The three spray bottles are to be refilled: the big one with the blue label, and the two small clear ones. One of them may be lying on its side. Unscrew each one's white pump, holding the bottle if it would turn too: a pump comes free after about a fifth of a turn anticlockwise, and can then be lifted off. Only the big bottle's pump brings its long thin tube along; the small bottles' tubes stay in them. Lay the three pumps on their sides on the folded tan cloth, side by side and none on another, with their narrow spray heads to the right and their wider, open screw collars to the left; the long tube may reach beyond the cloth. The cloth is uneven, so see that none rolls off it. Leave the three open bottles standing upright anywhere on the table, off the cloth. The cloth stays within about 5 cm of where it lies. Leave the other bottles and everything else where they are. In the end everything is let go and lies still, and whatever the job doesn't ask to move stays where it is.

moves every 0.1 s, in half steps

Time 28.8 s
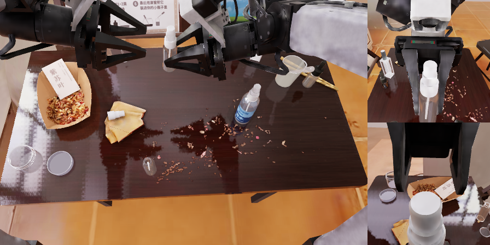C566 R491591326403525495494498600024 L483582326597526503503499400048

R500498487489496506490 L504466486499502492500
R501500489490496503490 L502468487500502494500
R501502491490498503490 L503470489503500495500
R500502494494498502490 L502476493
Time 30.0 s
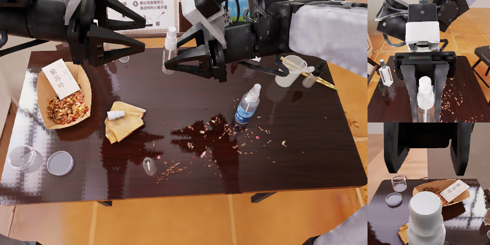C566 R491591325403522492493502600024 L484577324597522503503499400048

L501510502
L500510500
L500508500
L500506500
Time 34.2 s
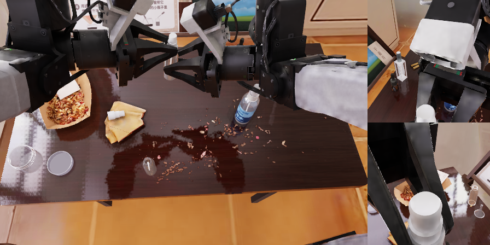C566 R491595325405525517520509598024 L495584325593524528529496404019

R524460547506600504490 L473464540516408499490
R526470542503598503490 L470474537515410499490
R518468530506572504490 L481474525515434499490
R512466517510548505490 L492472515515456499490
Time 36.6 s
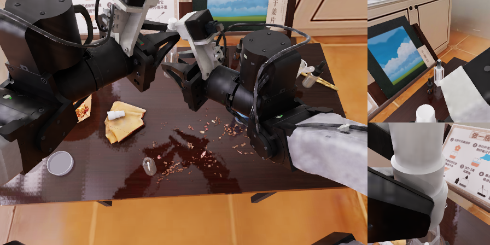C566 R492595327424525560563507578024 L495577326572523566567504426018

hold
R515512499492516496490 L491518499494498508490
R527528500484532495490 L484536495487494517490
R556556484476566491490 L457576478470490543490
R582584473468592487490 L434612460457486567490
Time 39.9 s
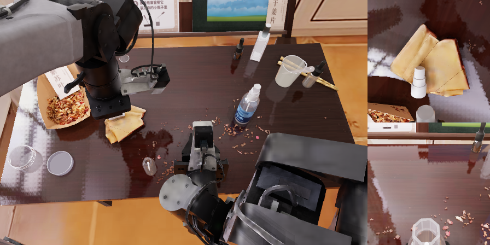C566 R508630305498530595600499502024 L463620314489599509533512407018

hold
R498502501500498500540 L496506501498500501490
R498502501500498500540 L494514500494500502490
R497500499501498502527 L493532498487500504490
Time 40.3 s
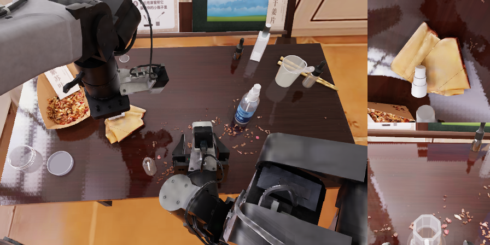C566 R508631305499531595600498502063 L462620314489599508534511407018

R497500499 L492550494481500506490
R529492474486500477500 L495558491477502507490
R560486447472500454500 L496554489479502507490
R575444427454492448500 L499540492485502505490
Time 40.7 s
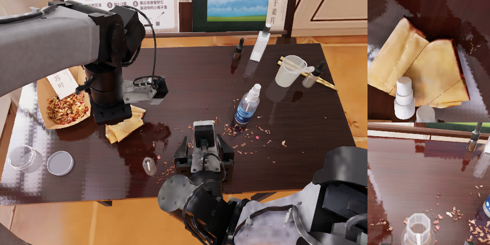C566 R510626302500536593600492504064 L461629312485599496534502406018

R583422414438484445500 L500530494489502504490
R553424436423458458500 L501516497492502502490
R515416451412432476500 L502508499
R518416471417416496506 L503504501
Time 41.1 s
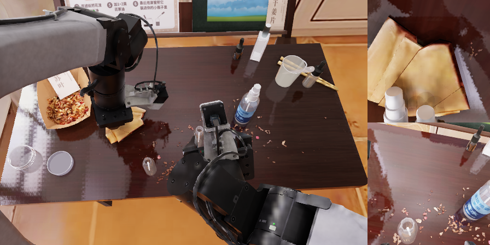C566 R515609300491557582598490518065 L460632311483598493534499406018

R520438479428402507506 L503500503
R516478478453394511500 L503500503500502500514
R503476482475390525500 L503500503500502500506
R500442500510394545500 L505482509506502498500
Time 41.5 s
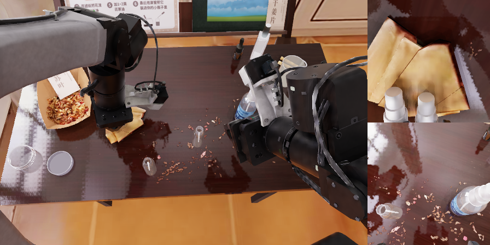C566 R528605302466574558589505545070 L460632311483598493534499406026

R502408520542402558500 L506462513513500496500
R515398533572414559500 L508438518523500493500
R525394538592424556500 L510414524532500488500
R525404538598442544500 L509414522530500488500
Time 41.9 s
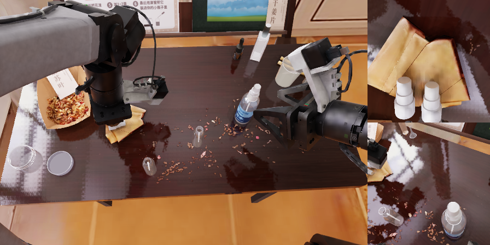C566 R538598309435551557572517567070 L461627313486599499533504406024

R524418534595458534500 L507432516525500492500
R517468526583470515500 L506462511513500496500
R515512527570480502500 L505476509510500497500
R509570522557486494500 L505476509510500497500
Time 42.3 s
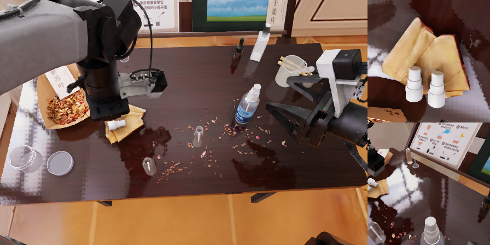C566 R541598313426528562565506575070 L461623314487599504534508406024

R507604521549490488500 L505476509510500497500
R501604508530492494500 L505476509510500497500
R498584501519492500500 L505476509510500497500
R499528503521494499500 L505478509510500497500
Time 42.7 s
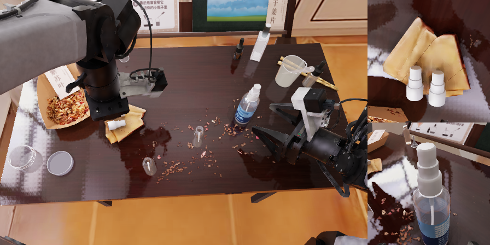C566 R541622312425527561565509576070 L461622314488599505534509406024

R498496501519494500500 L505480509508500498500
R498476501521494499500 L502488508
R497476499517492501500 L501496504
R497476499515492501500
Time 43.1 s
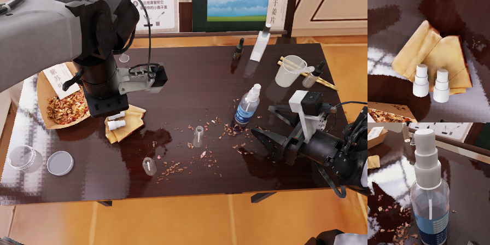C566 R541624313425527561565507576070 L461620315489599508534511406024

R497478499515492501500
R496478499516494503500
R496476499514494504500
R497480499513494502500
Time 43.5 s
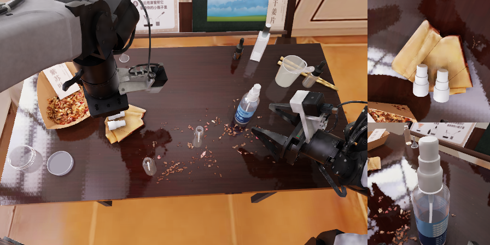C566 R541622313424524561564504577070 L461620315489599508534511406024

R497486497509496501500
R497490499506498500500
R498494501
hold
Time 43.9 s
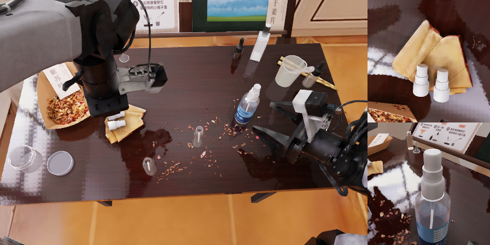C566 R541620313424521561562502578070 L461620315489599508534511406024

hold
R499504498
hold
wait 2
R499500515502502499500
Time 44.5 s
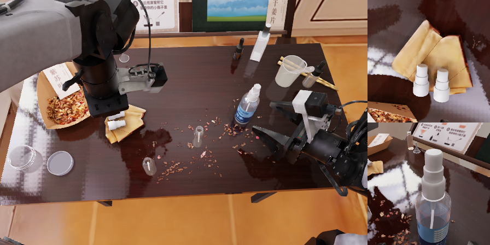C566 R541620313424521561563501578070 L461620315489599508534511406024

R498496532506506498500
R487502544506508498500
R474512549502508499500
R466520545498508501500
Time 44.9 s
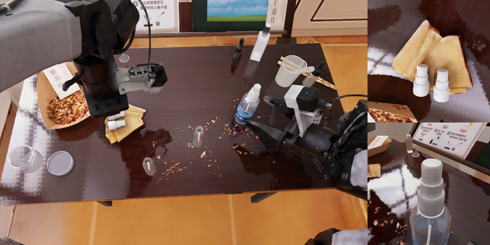C566 R537621317423520560561500579070 L461620315489599508534511406024

R468520544497508499500
R481518532496508499500
R489518518496506499500
R501514515496506499495 L506496494494504494500
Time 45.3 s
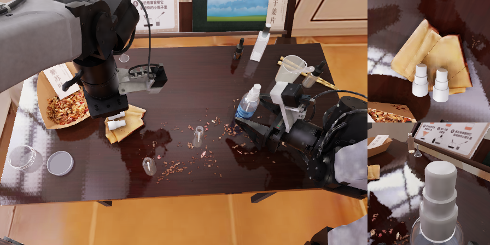C566 R533623319422520560561501579069 L461620315489599507534511406024

R502514512495506497495 L511492488487510487500
R502512512495506497491 L526468477472522465500
R502512512495506497493 L539446466459532444500
R502512512495506497490 L555412476458538417524
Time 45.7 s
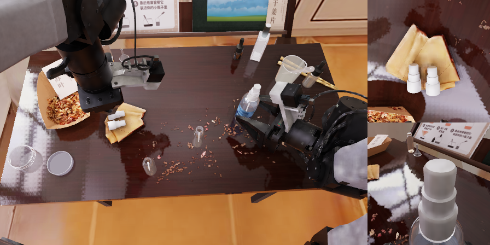C566 R533623319422520560561501579058 L463614314503600500527499404029

R504512511495504497494 L568400471456542397524
R503510510496504499491 L572400474465542385514
R502508508496504499494 L573396480473536378500
R502508506496502501476 L573390491494528373500
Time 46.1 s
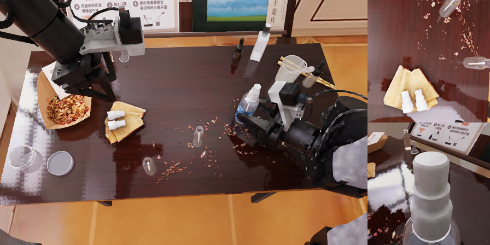C566 R533624320424522561563502578043 L468599315548586486507481402048

R501502504500500500479 L572382508510520370500
R494502494492496502489 L564376510523506370500
R484502484482492504491 L556372517527494371500
R439462463474466504491 L547388514526486386500
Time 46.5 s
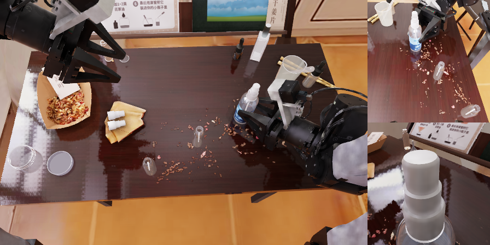C566 R533624321424522560563503578037 L474586316583555490494491401048

R397422443468442506491 L537404509521480403500
R361384447487422506490 L530430513514480432500
R350376452499412509490 L524444522512482454500
R349396449496410512490 L532456527512486471500
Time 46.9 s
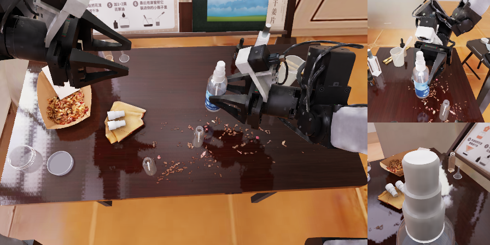C566 R510605319407524528529504596037 L478579315597525501501498400048

R357402448494412515490 L543470528506492481500
R393428461496434514490 L539480510501498485500
R426448474497454511490 L526480502501502485500
R470472478497476509490 L511484501499502485500
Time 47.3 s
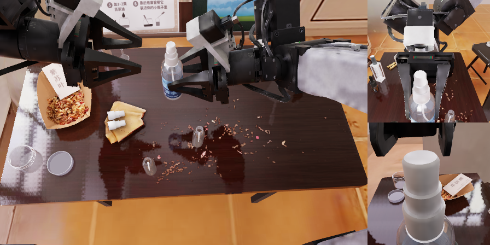C566 R492595318403522498498502600037 L483578316597524504504500400048

R493480485499486509490 L507486502498502486500
R501484485499490509490 L507482502499502485500
R501482485501492510490 L507482502499502485500
R500480487501492510490 L507482502499502485500
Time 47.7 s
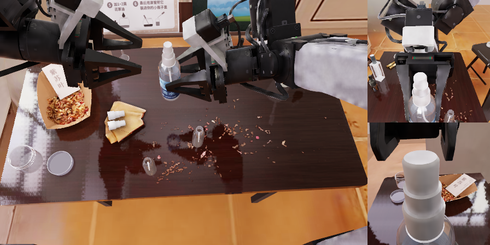C566 R491595318403523496497503600037 L483579316597524504504499400048

R501480489501492510490 L506482500499502485500
R501480489501492510490 L506484500500502487500
R501482489501494510490 L504488501501502491500
R502486493502494506490 L504492501501502496500
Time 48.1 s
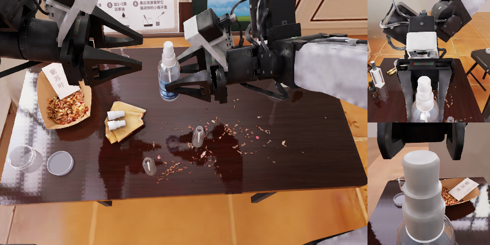C566 R491594317402520494494503600037 L483576316598519503504499400048

R503490497 L502496499
R502494499
hold
hold
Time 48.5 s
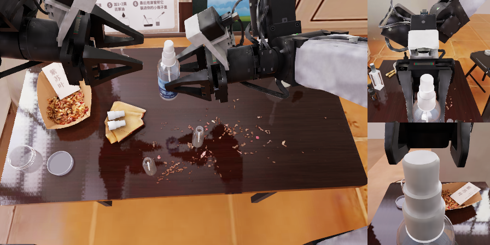C566 R491592316402518492492502600037 L484576316598518503503499400048

hold
hold
hold
hold
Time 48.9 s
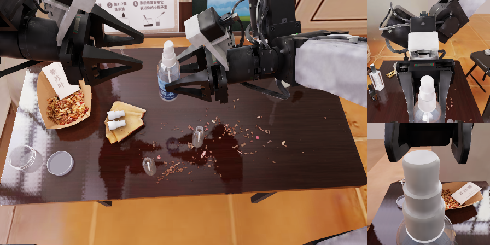C566 R491593316402518492492502600037 L484576316598518503503499400048

L499504503
L499506503
L499506503
L499506503
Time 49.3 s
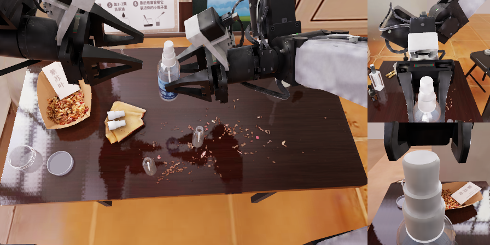C566 R491592316402518492492502600037 L484576316598518503503499400048

L499506503
hold
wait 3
L509502514502498499500
L519500525504496499500
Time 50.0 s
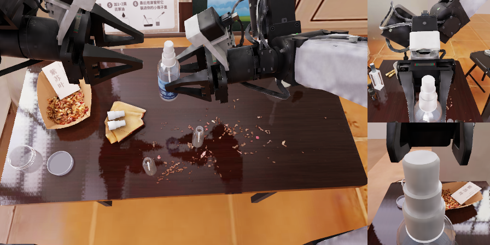C566 R491592316402518492492502600037 L484576317598518503503498400048

L536502526506496498500
L549500515506496498500
L552492506510496499500
L550486505512496498500
